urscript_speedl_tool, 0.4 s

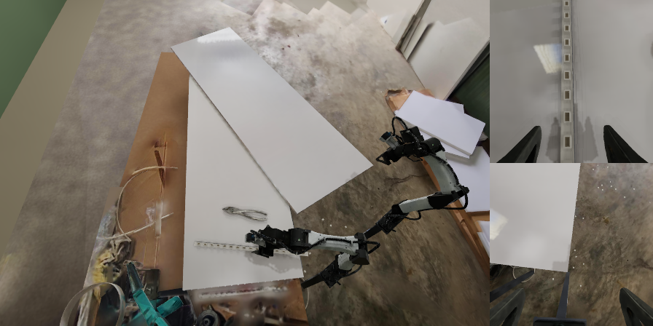R 739 1081 720, -30 88 38, 78 0 62, 94. L 48 1145 268, -67 74 8, 11 -1 99, 62. Camera 1402, 0 85 52, 100 0 0

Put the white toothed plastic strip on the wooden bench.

speedl(in_tool([0.000, 0.000, 0.000, 0.00, 0.00, 0.00]), a=5) # right
rq_move(0) # right
speedl(in_tool([-0.012, -0.005, 0.017, 0.01, -0.03, -0.01]), a=5) # left
rq_move(89) # left
